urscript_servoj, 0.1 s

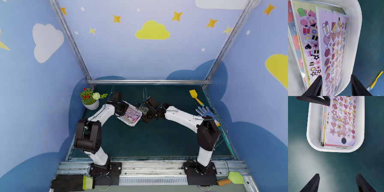R joints 47 107 85 -37 -6 -10, 306 57 132, 28 44 -85, 85 -53 0, 60. L joints -10 96 65 -31 11 -71, 391 200 100, 44 -27 -86, 73 -46 51, 47. Camera -123 65 893, 64 -1 -77, 0 -100 1
servoj([0.8197, 1.8647, 1.4882, -0.6508, -0.1023, -0.1662]) # right
rq_move(91) # right
servoj([-0.1813, 1.6801, 1.1369, -0.5405, 0.1859, -1.2365]) # left
rq_move(125) # left

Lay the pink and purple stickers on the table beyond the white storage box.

servoj([-0.1623, 1.6098, 0.9604, -0.2676, 0.2697, -1.2475]) # left
rq_move(159) # left
